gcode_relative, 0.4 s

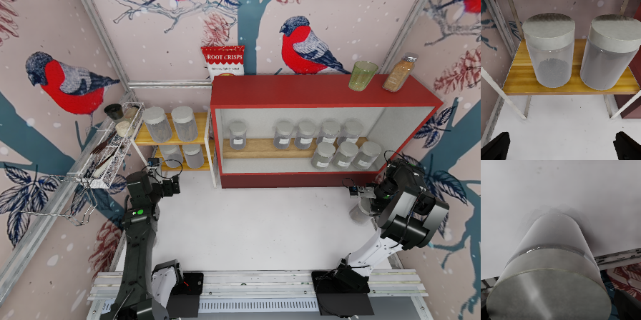R 272 -496 109, 0 -1 -100, 97 -25 0, 91. L 321 354 256, 90 0 -44, 0 -100 0, 92. Camera -123 66 883, 65 0 -76, -1 -100 0

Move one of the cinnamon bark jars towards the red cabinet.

T1 G91 G1 X-0.9 Y0.0 Z-15.9 A0.1 B0.1 C0.1 S91.8
